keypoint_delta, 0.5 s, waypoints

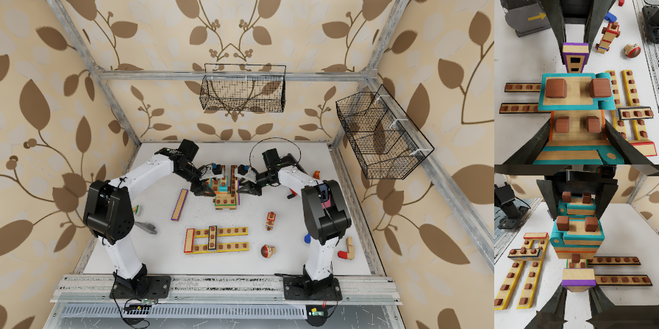R -35 725 459, -87 49 -2, -2 0 100, 31. L -140 716 454, 63 78 -3, 0 -4 -100, 63. Camera 867, 0 78 63, 100 0 0

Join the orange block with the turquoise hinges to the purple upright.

R500500500499500525500500475 L500490500509496529510489480
